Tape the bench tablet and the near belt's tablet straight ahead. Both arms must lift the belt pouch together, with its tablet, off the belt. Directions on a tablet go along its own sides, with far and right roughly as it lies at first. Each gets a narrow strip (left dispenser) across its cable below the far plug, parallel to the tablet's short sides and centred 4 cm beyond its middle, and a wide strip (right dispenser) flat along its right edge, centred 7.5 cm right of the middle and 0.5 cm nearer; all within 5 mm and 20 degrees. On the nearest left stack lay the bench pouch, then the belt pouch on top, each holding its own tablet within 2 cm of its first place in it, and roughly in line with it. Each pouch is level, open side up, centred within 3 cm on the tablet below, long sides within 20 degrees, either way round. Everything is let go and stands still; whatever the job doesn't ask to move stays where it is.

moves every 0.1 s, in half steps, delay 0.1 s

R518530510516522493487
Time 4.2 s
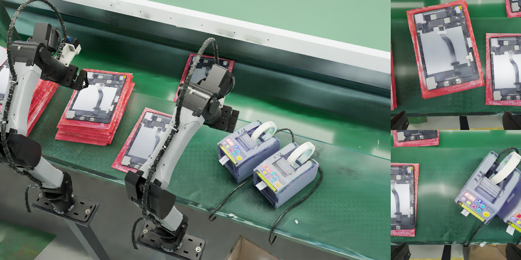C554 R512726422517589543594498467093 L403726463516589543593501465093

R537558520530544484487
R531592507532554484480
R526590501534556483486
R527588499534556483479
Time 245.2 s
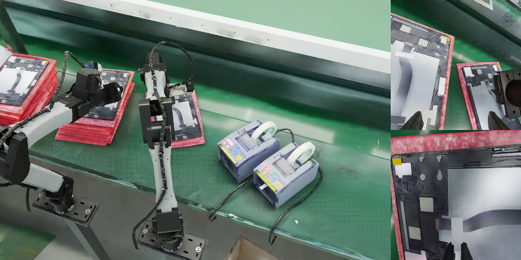C554 R472792494519594528519524405008 L426756479527559576593463496065

R494526499
R495532495
R497528493
R497522493
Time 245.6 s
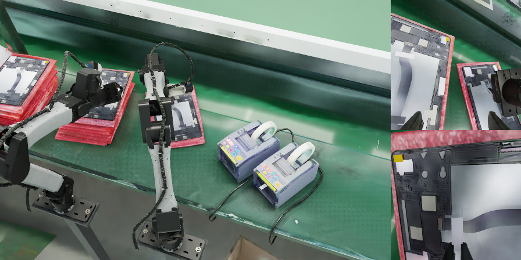C554 R471794495519594529519525405008 L426756479527559576593463496065

R499516494
R499514494
R499514494
R500514492
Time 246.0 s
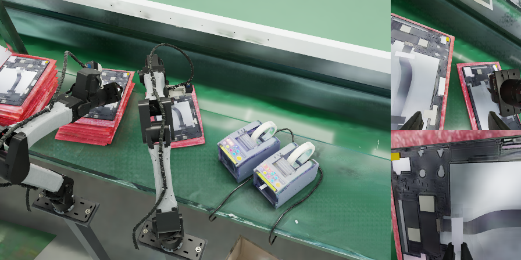C554 R471794495519594529519525405008 L426756479527559576593463496065

R500514492
R500514492
R500514492
R500514492
R502512492
R501510494
R501510494
R501510494
R501510494
R501510494
R501510494
R501510494
R501510494
R501510494
R501508494
R501506496
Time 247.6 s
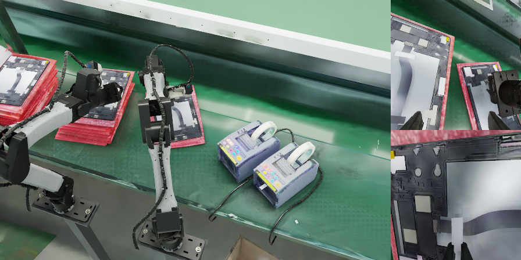C554 R471796495519594528519524405008 L426756479527559576593463496065

hold
hold
hold
R500500500500500498514
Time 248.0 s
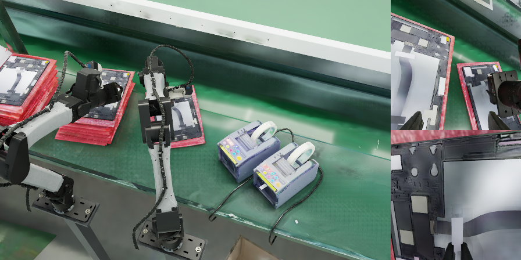C554 R471796494519594527519524405008 L426756479527559576593463496065

R500500500500500498511
R502500500500500498506
hold
R504498501
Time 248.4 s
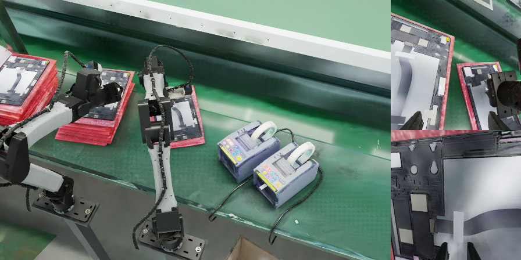C554 R471796494519594527520524405020 L426756479527559576593463496065

R504498501
R504498499
R504498499
R504498501
R504498501
R504498501
R504498501
R504498501
R504498501
R504498501
R504498501
R504498501
R504498501
R504498501
R507468497500498498500
R508440493498496498500
R521426478503492495500
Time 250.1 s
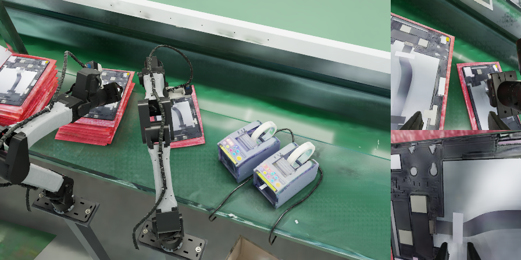C554 R471796494520594527520523405020 L426756479527559576593463496065

R533416462512486492500
R539426439510484490500
R548422438514486491500
R549424451516486491500
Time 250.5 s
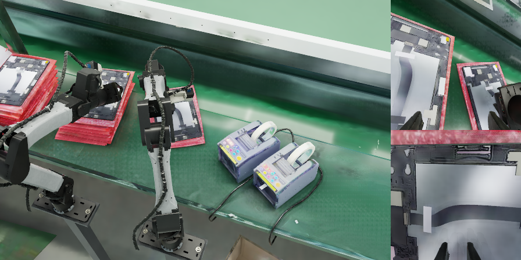C554 R474792484522595524526518405020 L426756479527559576593463496065

R537440471514490493500
R534452464509490494500
R534456454508488493500
R541458433506488493500
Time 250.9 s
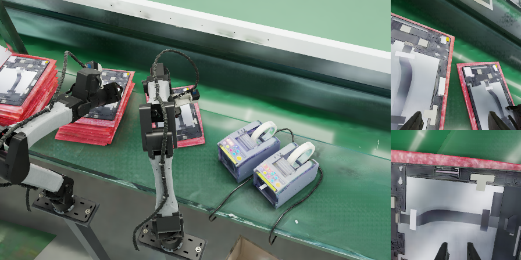C554 R480788475525593526530518406020 L426756479527559576593463496065

R537450452508490493500
R536446456509490494500
R535452452509488494500
R541462431504488493500
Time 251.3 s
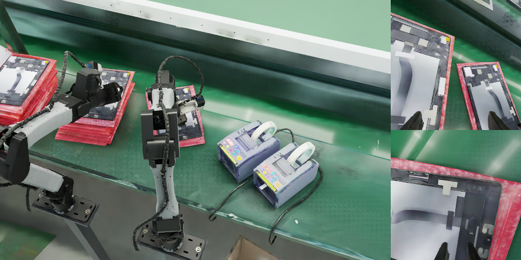C554 R485785465527593525535515407020 L426756479527559576593463496065

R533460450506490493500
R534458454508488493500
R533462448506486493500
R539466429504486493500
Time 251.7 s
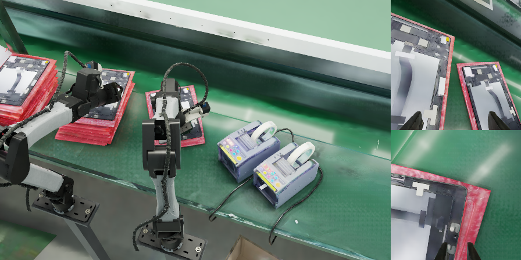C554 R490783454528593525539513409020 L426756479527559576593463496065

R531464449505490495500
R531464451506488493500
R532468445504486493500
R538474424500484492500
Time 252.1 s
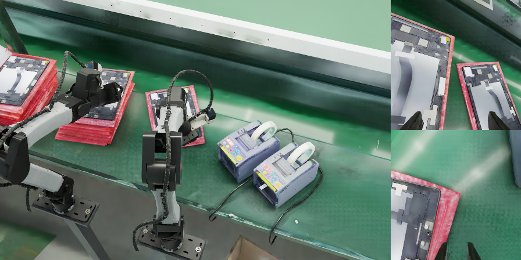C554 R496781444530592525543511410020 L426756479527559576593463496065

R529472447503488495500
R528472447503486495500
R527476440501482494500
R534480425501482494500
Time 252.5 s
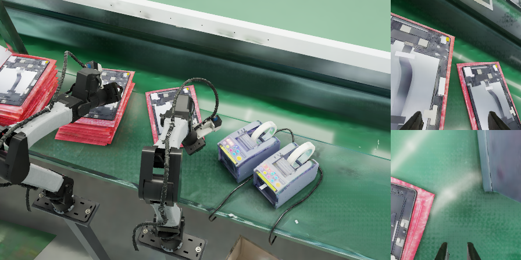C554 R501779434532591525547508412020 L426756479527559576593463496065

R538476426503478495500
R537480430503474495500
R532486437503472496500
R533492441503470495500
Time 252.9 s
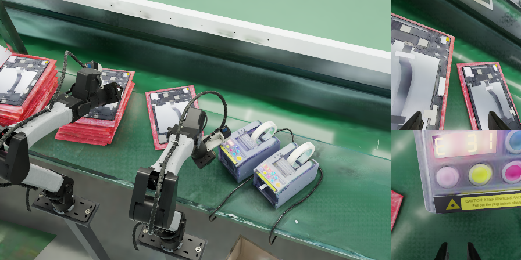C554 R510777421536590526551505414020 L426756479527559576593463496065

R536494444505468495500
R535494452506468493500
R537492459508468491500
R540492463510466490500
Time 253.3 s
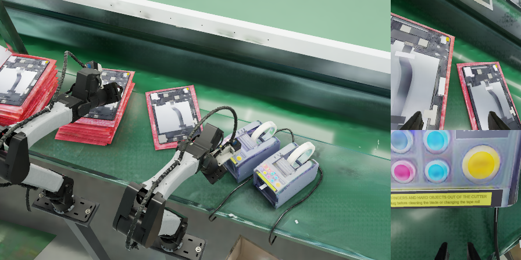C554 R518778408536589526556502417020 L426756479527559576593463496065

R547492463511468488500
R549490463511470486504
R548488467511472486500
R548488467512474484500
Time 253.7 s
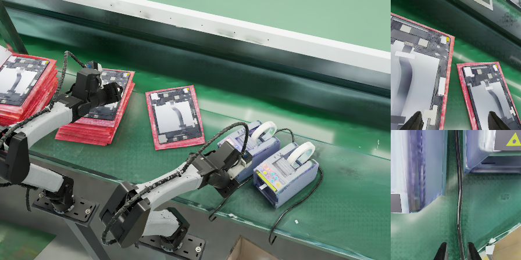C554 R527779397538589527560499420022 L426756479527559576593463496065

R537486481513476484500
R535486491513482486500
R533486497513486488500
R535486497512492490500
